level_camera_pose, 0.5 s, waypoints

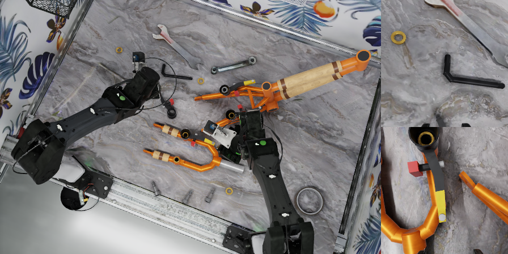R 108 1077 223, -39 89 24, 48 -2 87, 39. L -125 1073 433, 19 74 64, 97 -23 -3, 26. Camera 1181, 0 97 25, 100 0 0
R527769306461589524548498587039 L469768358519574564597477497026

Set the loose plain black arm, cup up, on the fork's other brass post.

R526767305458587525546497589040 L475771348487587547594496534026
